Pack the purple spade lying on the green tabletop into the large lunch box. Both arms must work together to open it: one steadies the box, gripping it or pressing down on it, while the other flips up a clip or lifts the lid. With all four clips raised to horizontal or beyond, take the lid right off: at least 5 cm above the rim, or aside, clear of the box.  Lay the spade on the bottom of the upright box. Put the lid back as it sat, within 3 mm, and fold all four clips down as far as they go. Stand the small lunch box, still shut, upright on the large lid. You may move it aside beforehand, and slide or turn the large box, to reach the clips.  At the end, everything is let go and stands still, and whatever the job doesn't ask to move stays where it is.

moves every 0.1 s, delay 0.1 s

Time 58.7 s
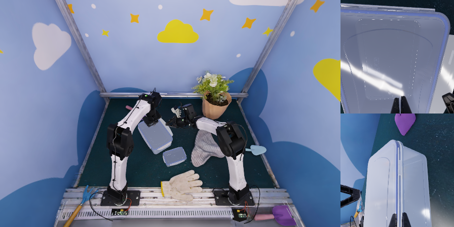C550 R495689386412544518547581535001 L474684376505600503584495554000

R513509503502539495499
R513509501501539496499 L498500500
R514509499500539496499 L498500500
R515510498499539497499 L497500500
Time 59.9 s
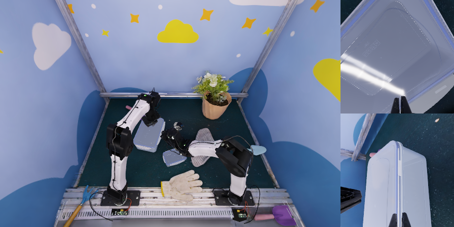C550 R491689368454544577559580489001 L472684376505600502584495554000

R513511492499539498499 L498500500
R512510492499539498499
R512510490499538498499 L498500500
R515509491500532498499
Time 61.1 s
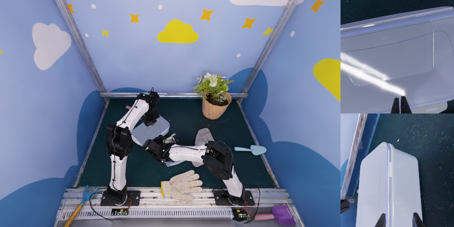C550 R491691359498548588549577459035 L471684377505600502584495554000

R502481485504504502507
R512478492506496503507
R523474504508488505500
R532473516509482506505
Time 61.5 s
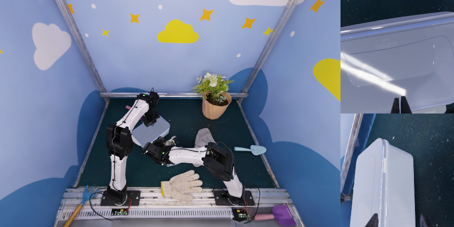C550 R493693354493549587552576461044 L471684376505600501584495554000

R527470525509479509500
R518471530510477511505
R512472527511475512500
R509472527512473514505
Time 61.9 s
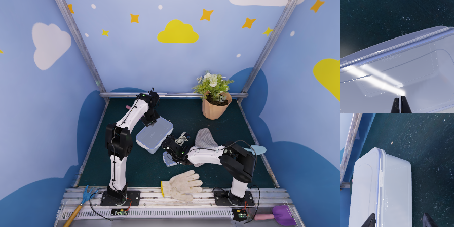C550 R506693361474550583557577471050 L471684376505600502584495554000

R508472528512473514500
R507472531512473515500
R504471531513473515500
R500471530512472516505
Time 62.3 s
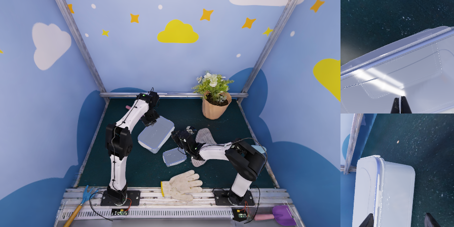C550 R513694371451546574555583485053 L471684376505600502584495554000

R496473530512472516505
R493478529511471516506
R491475532511472517500
R487469534511472518505 L502502503
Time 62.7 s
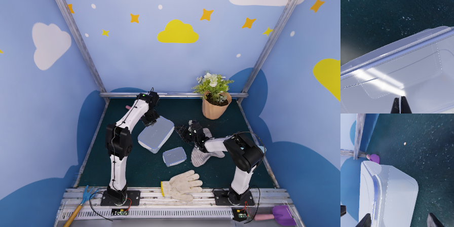C550 R516697381429539559546589496061 L471684376505600502584495554000

R486469533511473518500 L504504505
R485471531509473517500 L506506507
R485475528508474517500 L508507509
R484479526506475516505 L510509511
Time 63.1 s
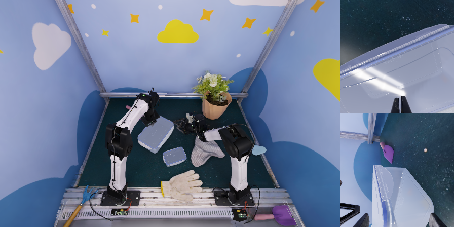C550 R511695394411525539530595506063 L471683377505600503584494554000

R483484523504475515505 L511512512
R483486519501477514500 L510515510
R485488516500480512500 L510515509
R488489512499484510500 L510513507
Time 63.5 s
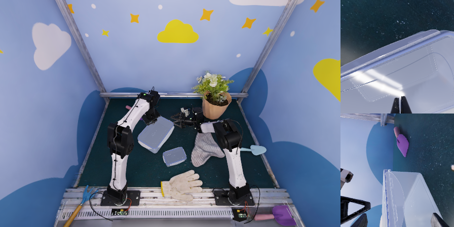C550 R504696402402513516515598510068 L472685379505600503584494553000

R494489508500490507500 L509510506
R496489508500493506500 L507509505
R497489509501494506500 L506509504
R497490513502495506500 L506510503
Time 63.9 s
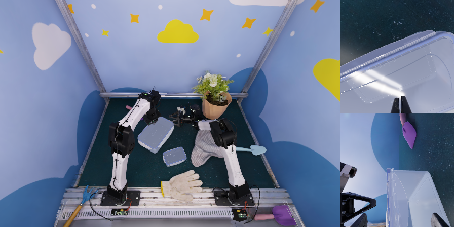C550 R501696403400508504508599507068 L473685380506600503584493553000

R497491513502496505500 L505510503
R497491512503496505500 L505510503
R497489513503496505500 L504509502
R498490512503497505500 L503505501
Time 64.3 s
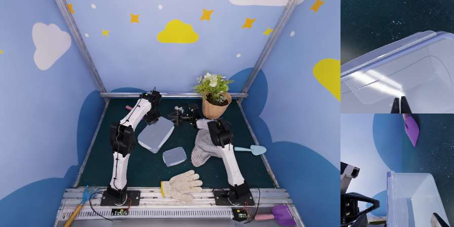C550 R499697405400504497504600504068 L474687381505600502584495554000

R500490509504499504500
R501490507505501503500 L500499502
R502488508506502503500 L500499501
R502488508507502503500
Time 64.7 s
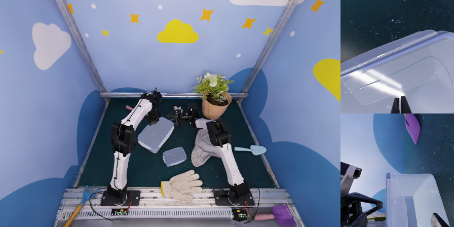C550 R498697405400503494502600501068 L475687381505600502584495554000

R502488509507502503500
R502488509507503502500
R502490509507503502500
R502493507505502501500
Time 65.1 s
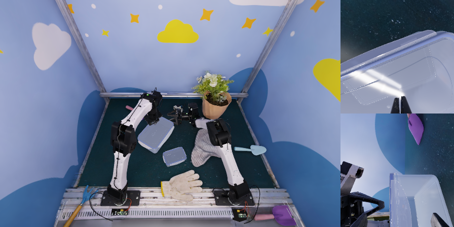C550 R498696406400501493501600504068 L475687381505600502584495554000

R502494506504502501500
R501496505503502501500
R500500502
hold
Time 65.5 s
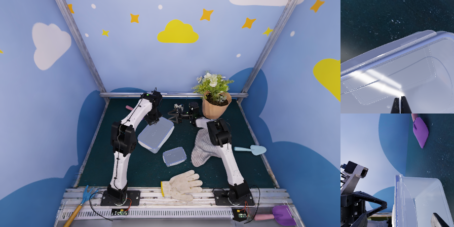C550 R498694407400500495500600509068 L475687381505600502584495554000

R500503500
R500503499
R500503499
R500503498
R500503498
R500503499
R500503499
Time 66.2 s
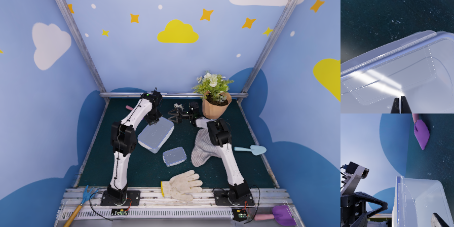C550 R498693408400500495500600509068 L475687381505600502584495554000

R500503498
R500503499
R500503499
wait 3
R497502496502497498500 L506501501502506500500
R495504492505493496500 L512501502505513500500
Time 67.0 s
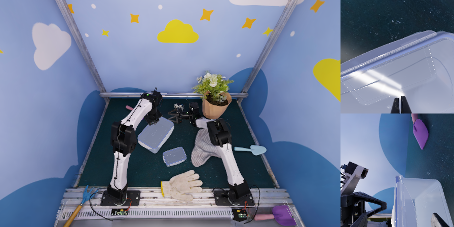C550 R498694408400501495500600508068 L475687381505600502584495554000

R493504489508491495500 L517501503507518500500
R491499487511488495500 L520498506509522499500
R493496489509490497500 L520492510511523498500
R494496489506492499500 L520489511512523497500
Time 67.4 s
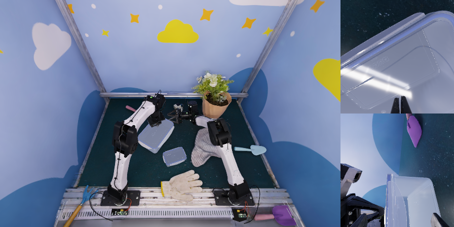C550 R498696407401507490506599515068 L480691380504600503593495537000

R492499483502494500500 L514490510510517497500
R489498479501495500500 L509491508509511497500
R488497477501496501500 L506494507507506497500
R487490480503496502500 L505497506506504497500
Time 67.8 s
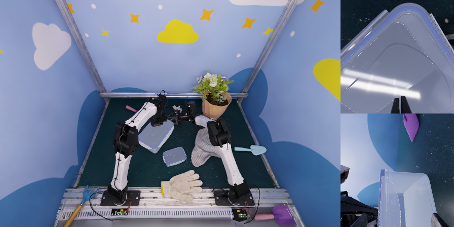C550 R497701403401509487508599512068 L482692381505600507597493525000

R489480489506498503495 L502506501501503499500
R490480492505498502494 L499515495496502501500
R491479493504498502494 L495527487491502504500
R492479493503498501500 L491539478486502506500
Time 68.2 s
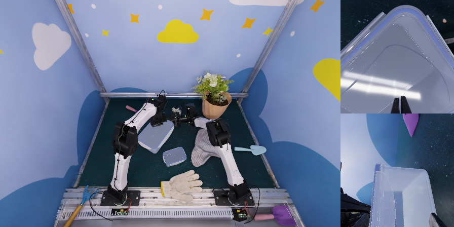C550 R496701402401508487506599515062 L482692381506600508597493525000

R492479493503498501500 L491539478485502506500
R492475493503498501500 L492538479486502506500
R492471494503497501500 L492538479485502506500
R491456494509496504492 L492538479485502506500
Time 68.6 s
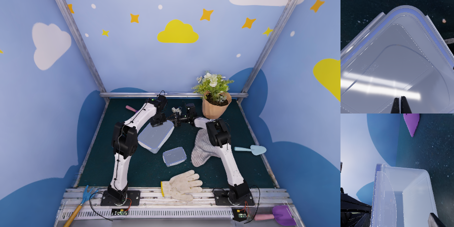C550 R496700401401508487506599515061 L482692381506600508597492524000

R492441494514494507492 L492538479485502506500
R492440495515494508500 L492538479485502506500
R493433494519493510500 L492538479485502506500
R494427494522492511500 L492538479485502506500
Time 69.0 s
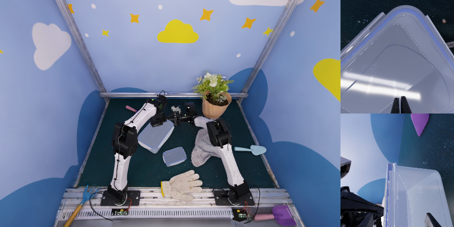C550 R495694401401506485503598520054 L482692381506600508597492524000

R497435497520493510500 L492538479485502506500
R499439501518495508500 L492538479485502506500
R499439502518494508500 L492538479485502506500
R499439502518494508500 L492538479485502506500
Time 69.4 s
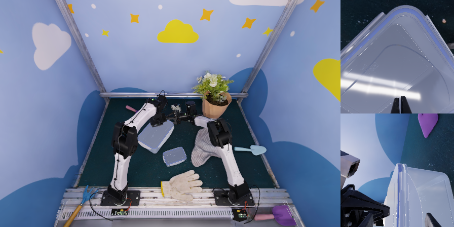C550 R495693401401506485503598521054 L482692381506600508597492524000

R498440500518493509500 L492538479485502506500
R498441499517493509500 L492538479485502506500
R498442501517493509500 L492538479485502506500
R499443502516493509500 L492538479485502506500
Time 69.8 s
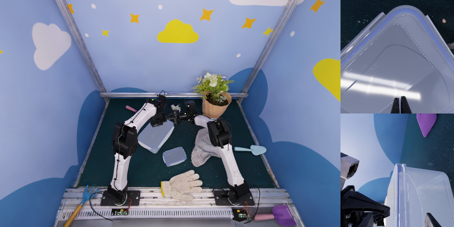C550 R495693401401507485504598519054 L482692381506600508597492524000

R500444504515494508500 L492538479485502506500
R501445505514494508500 L492538479485502506500
R502450506510496506500 L492538479485502506500
R503454507507498504500 L492538479485502506500
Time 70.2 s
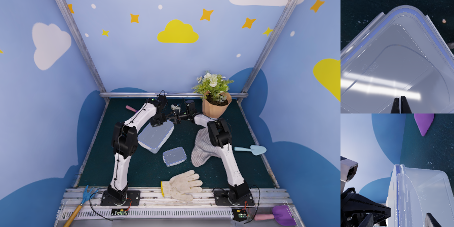C550 R495693402402508484506599514054 L482692381506600508597493524000

R506456512506499503500 L492538479485502506500
R509457517505500502500 L492538479485502506500
R512460521513498499500 L492538479485502506500
R513463521522496496500 L492538479485502506500
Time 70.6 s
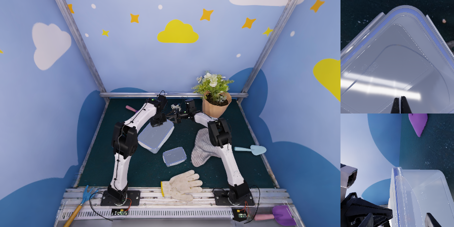C550 R496692406402512486510599510054 L482692381506600508597493524000

R509472511527494493500 L492538479485501506500
R505494496523494489500 L492538479485501506500
R503522485516495484500 L492538479485501506500
R501534483514495482500 L492538479485501506500
